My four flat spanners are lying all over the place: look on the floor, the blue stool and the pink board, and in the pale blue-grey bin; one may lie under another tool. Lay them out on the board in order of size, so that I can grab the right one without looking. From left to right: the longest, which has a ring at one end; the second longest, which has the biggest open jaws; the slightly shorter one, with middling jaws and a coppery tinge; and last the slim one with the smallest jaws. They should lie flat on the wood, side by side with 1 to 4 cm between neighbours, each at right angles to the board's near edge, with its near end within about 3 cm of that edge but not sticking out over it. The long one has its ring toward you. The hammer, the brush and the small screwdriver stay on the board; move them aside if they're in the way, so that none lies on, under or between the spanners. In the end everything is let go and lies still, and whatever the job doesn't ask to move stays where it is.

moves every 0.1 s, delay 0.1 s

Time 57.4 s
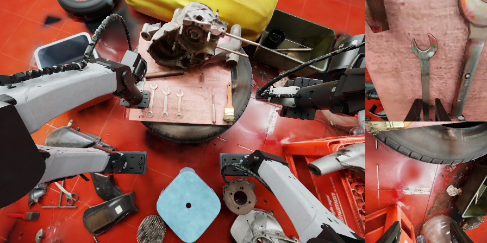C578 R577607290508596527515472595059 L455642296500600501600500494019

L498507497
L498507497
L498506497499499501488
L498506497499499501488
L498506496499499501495
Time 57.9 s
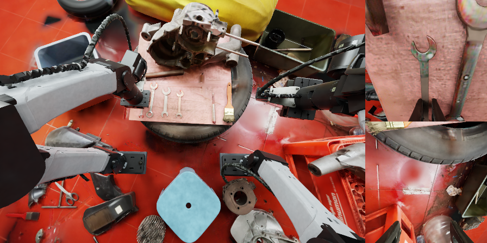C578 R577607290508596527515472595059 L455642297501600501600499494010

L498506496
L498506496
L498506496
L498506496499499501493
L498505496499499501493
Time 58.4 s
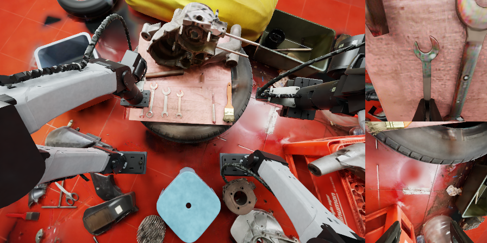C578 R577607290508596527515472595059 L455642297501600501600499494007

L498498497499499501494
L498491498
L509482498
L520473499
L533473500
L541477498
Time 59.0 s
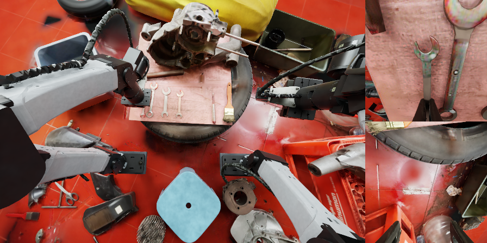C578 R577607290508596527515472595059 L459638297500600500600500494007

L542482495500496501494
L529488495499495501494
L529491496498494502494
L532491495498495502494
L539489497499495501494
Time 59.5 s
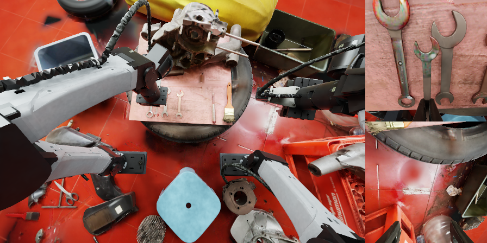C578 R577607290508596527515472595059 L474633296501600502600499493007

L532491497500496501494
L530491497500495501494
L533491497499495502494
L538490498499496502494
L532492498499497501494
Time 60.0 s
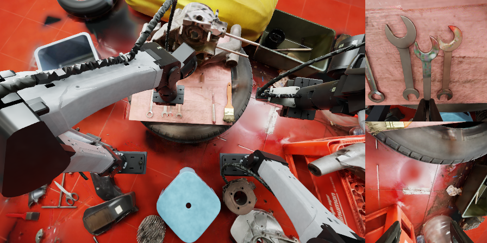C578 R577607290508596527515472595059 L489630296501600502600499494007

L525493497499497502494
L519494497499496502494
L520494498499497502494
L518495497499498502494
L515495497
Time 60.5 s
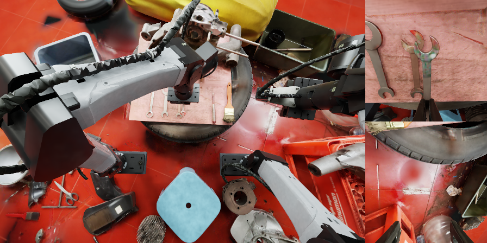C578 R577607290508596527515472595059 L500628297501600502600499495007

L511496497
L509496497
L509497497
L510497498
L510497498
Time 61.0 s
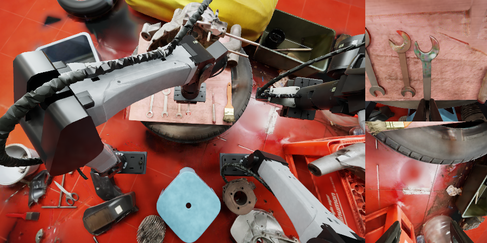C578 R577607290508596527515472595059 L504627297501600501600500496007

L507497498
L504497497
L502498497
L502498497
L502499497
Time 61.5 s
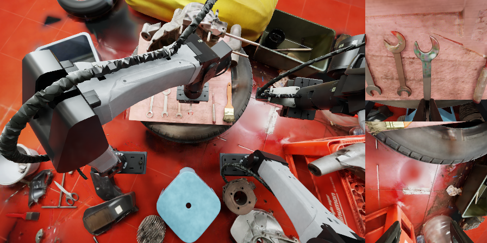C578 R577607290508596527515472595059 L506627297500600501600500496007

L502499497
L502499498
hold
hold
hold
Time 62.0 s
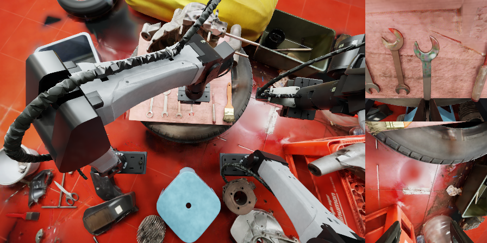C578 R577607290508596527515472595059 L507626296500600501600500497007

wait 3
L499510500
L499521500
L498527499
L498530498
L500525500
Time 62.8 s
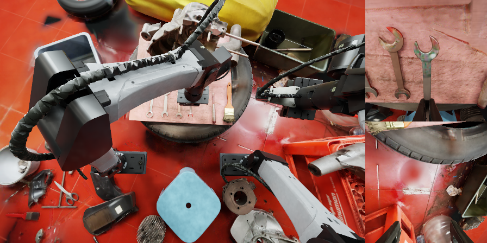C578 R577607290508596527515472595059 L506631295498600500600502497007

L502521501
L502518502
L502516501
L501515501
L501514500
